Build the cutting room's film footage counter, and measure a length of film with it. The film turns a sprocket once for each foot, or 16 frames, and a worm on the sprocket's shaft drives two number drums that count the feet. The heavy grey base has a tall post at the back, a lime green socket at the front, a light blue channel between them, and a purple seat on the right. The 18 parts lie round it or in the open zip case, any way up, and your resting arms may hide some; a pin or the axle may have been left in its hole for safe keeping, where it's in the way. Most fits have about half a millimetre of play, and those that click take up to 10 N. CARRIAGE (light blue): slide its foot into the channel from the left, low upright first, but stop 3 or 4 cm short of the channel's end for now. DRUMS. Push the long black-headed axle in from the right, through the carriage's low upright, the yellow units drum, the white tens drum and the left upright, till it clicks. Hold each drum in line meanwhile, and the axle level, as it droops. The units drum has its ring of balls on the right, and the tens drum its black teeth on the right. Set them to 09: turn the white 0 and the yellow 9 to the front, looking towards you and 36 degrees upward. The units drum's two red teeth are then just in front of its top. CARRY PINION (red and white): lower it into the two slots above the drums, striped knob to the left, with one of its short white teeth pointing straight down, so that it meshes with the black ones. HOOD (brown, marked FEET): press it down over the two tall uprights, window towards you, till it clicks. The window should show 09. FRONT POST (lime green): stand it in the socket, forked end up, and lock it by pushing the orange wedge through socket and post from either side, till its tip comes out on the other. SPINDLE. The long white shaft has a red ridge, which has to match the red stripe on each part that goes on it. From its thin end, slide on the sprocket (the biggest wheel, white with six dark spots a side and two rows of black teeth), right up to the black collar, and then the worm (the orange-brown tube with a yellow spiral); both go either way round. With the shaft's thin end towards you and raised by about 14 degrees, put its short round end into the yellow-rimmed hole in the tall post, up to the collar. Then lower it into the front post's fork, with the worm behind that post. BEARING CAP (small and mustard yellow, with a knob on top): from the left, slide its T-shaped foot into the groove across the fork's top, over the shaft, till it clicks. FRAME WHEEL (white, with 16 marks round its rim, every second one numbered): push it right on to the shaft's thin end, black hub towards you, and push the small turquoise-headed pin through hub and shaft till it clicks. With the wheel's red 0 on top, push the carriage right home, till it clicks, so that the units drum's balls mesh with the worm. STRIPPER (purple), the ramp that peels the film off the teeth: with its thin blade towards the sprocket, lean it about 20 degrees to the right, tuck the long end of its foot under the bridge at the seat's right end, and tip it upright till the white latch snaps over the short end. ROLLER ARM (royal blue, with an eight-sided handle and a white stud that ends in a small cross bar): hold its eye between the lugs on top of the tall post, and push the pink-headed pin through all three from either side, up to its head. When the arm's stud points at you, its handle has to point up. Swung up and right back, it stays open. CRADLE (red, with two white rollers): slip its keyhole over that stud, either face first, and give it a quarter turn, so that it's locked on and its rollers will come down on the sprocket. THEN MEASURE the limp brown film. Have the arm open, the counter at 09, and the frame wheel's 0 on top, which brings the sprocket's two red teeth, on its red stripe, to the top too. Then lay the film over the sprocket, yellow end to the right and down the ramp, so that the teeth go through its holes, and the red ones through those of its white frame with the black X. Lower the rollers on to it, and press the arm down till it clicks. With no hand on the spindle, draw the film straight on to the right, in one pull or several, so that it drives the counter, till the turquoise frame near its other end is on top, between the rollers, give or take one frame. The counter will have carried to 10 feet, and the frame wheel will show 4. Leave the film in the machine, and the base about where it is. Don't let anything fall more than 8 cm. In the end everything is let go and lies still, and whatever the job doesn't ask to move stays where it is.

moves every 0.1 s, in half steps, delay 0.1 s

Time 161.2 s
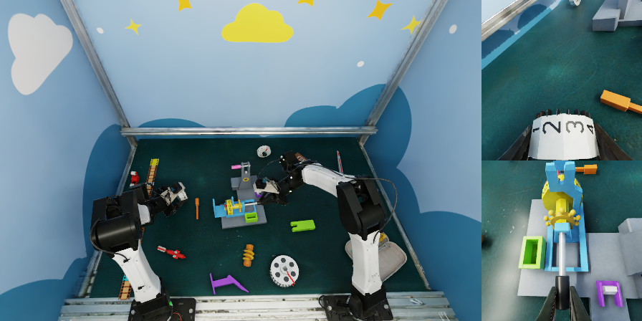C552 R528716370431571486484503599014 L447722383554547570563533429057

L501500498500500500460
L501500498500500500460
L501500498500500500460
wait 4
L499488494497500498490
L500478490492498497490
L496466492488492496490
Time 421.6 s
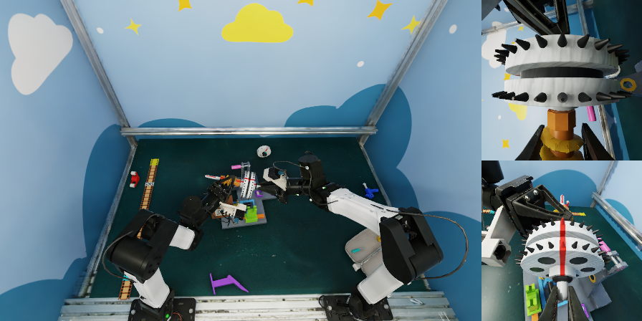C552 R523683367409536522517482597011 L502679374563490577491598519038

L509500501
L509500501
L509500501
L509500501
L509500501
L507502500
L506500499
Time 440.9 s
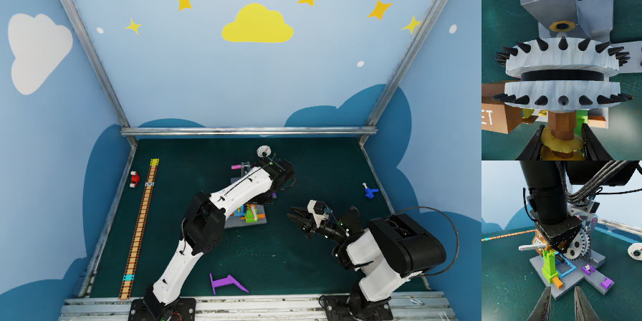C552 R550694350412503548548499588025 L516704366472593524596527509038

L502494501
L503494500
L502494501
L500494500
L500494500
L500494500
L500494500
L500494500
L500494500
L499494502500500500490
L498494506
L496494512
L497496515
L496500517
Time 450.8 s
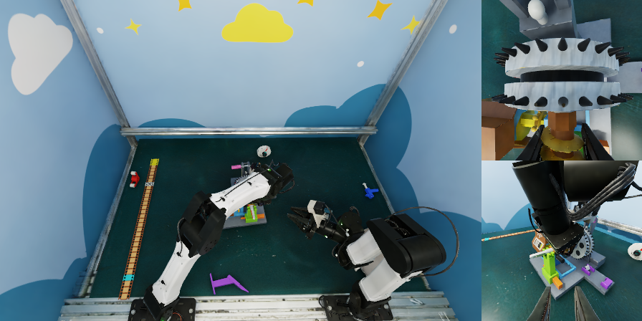C552 R550694350412503548548499588026 L516708371470588537595528512038

L502498511510498500490
L503498510508498499490
L503498510508498499490
L503498510510498497490
L503498510510498497490
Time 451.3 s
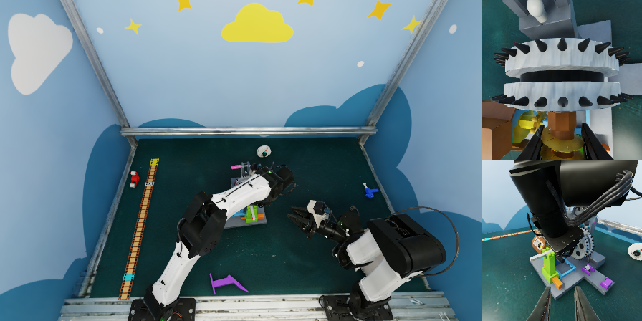C552 R550694350412503548548499588026 L516709371469586540595528513038

L503498510510498497490
L503496510508498499490
L504496508507500497490
L504496508507500497490
L504496508508500499490
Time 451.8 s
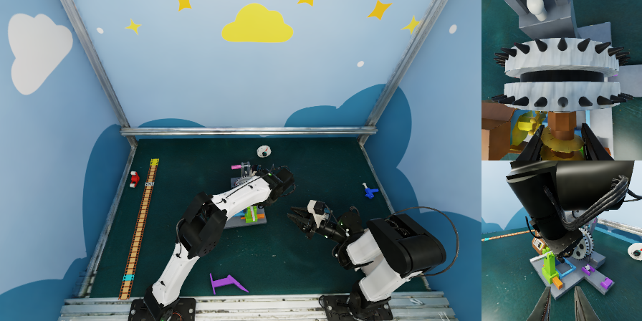C552 R550694350412503548548499588026 L516709371469585542595528514038

L504496508508498499490
L504496508508498499490
L504496508510500497490
L504496508510500497490
L504496508508500496490
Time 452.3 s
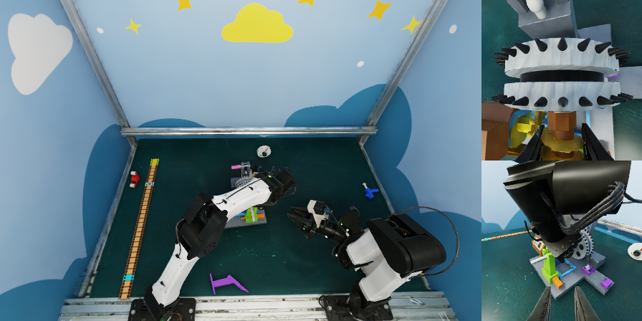C552 R550694350412503548548499588026 L516710371469584545595528514038

L503496507506500499490
L504498505
L502498504
L502498504
L502498504
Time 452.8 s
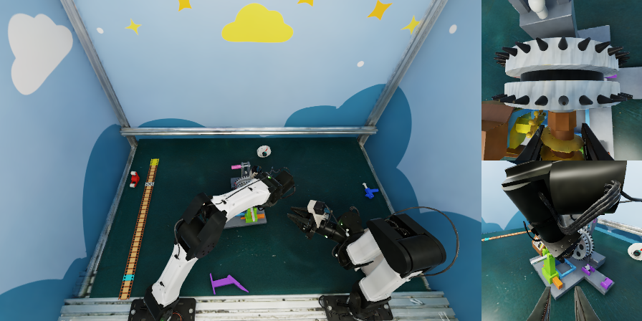C552 R550694350412503548548499588026 L516710371469584546595527515038

L502498504
L501498506
L502498504
L502498504
L502498504
L501498506
L502498504
L502498504
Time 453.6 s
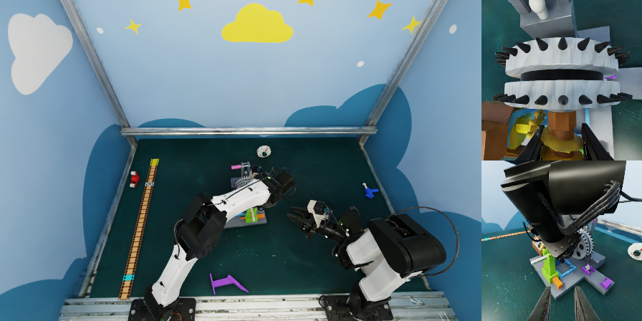C552 R550694350412503548548499588026 L516710371469583546595527515038

L502498504
L502498504
L500500503
L500500500500500500490
L495500497499498502514
L490502490495498504509
L496488478493498503506
L505490440474502502500
L518484422468506500500
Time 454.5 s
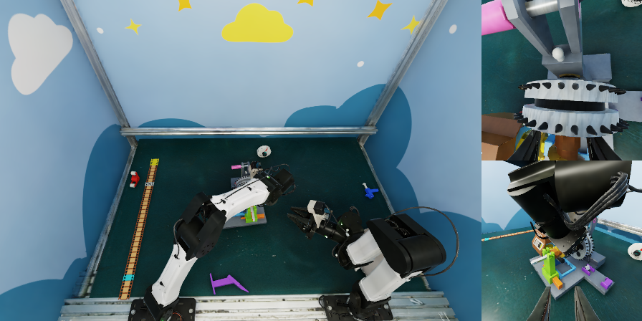C552 R550694350412503548548499588026 L514706378465575556594527522047

L521478415467506499500
L526480411465508497500
L525482410465510497500
L514494417462510498500
L505508423461508500500
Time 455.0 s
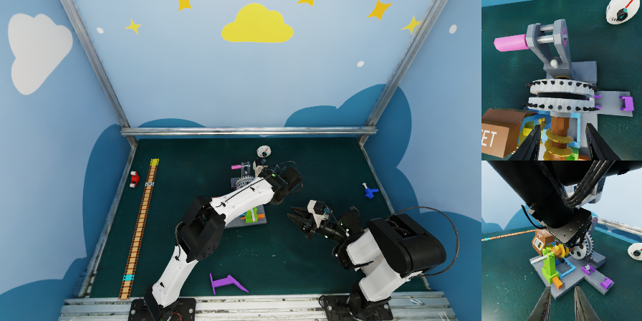C552 R550694350412503548548499588026 L519697375468574559595524522047

L500518427460508501500
L502524428460506501500
L501524430460508501500
L502524431461508500500
L502528431463508501500
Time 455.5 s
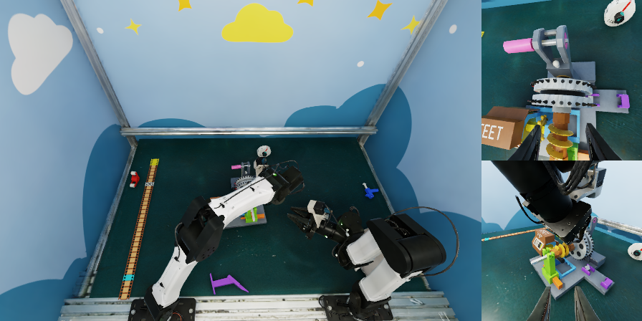C552 R550694350412503548548499588026 L519696374467574558595525521047

L501528437464506499500
L498524447467504499500
L494522459471502499500
L495518469477502498500
L496516478484502498500
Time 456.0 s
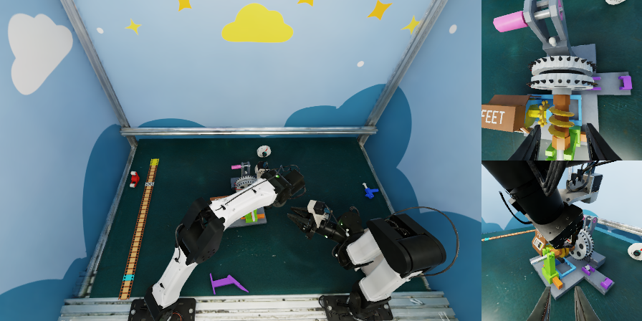C552 R550694350412503548548499588026 L519698368468580551595527516047

L499512484490500498500
L499508492494500498500
L498508496
L498506499
L497504500
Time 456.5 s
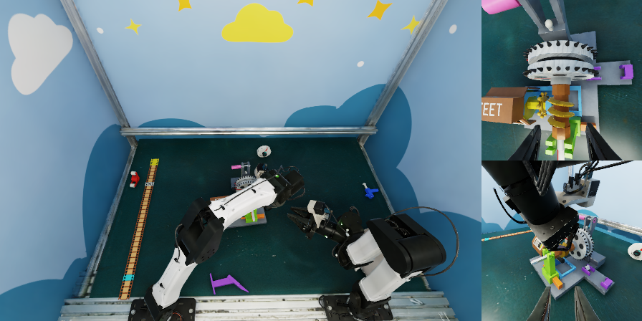C552 R550694350412503548548499588026 L520699366470583547595526515047

L499504502
hold
hold
hold
R502512501492502497505 L504486501
R503526502483506493505 L510470500503504500500
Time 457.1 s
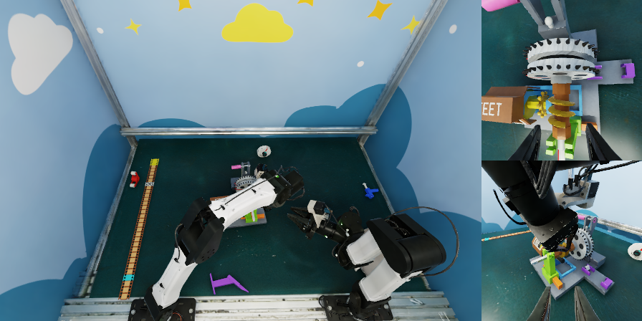C552 R550695349412503548548499588028 L519699366469583546595527514047

R507526500480508491500 L514460500505508496500
R512522501480510491500 L517456500510514492500
R516520499480510491500 L511458498510518492500
R520524497477510491500 L507462497511520491500
R522526496475510490500 L503470500511522491500
